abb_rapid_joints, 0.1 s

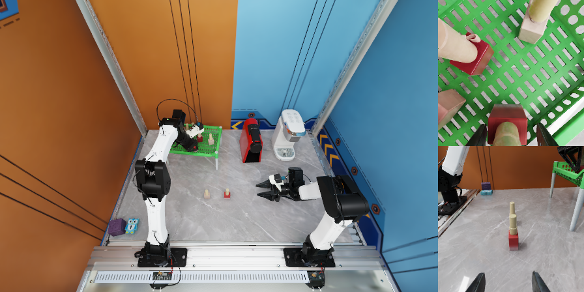R joints 4 103 32 26 -84 -43, 264 -121 97, 1 100 -8, 100 -1 -3, 43. L joints -6 124 121 -67 18 38, 486 206 156, 27 -33 -90, -74 -67 2, 45. Camera -124 66 892, 64 0 -77, 0 -100 -1
T_ROB_R: MoveAbsJ [3.8,102.5,31.5,26.5,-83.8,-43.4], vmax, fine, tool0;
T_ROB_R: g_MoveTo 42.6;
T_ROB_L: MoveAbsJ [-6.0,123.8,120.6,-67.3,17.8,38.5], vmax, fine, tool0;
T_ROB_L: g_MoveTo 45.0;

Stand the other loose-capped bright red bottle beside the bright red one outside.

T_ROB_R: g_MoveTo 41.8;
T_ROB_L: MoveAbsJ [-6.1,123.5,119.6,-65.9,16.3,37.3], vmax, fine, tool0;
T_ROB_L: g_MoveTo 45.2;
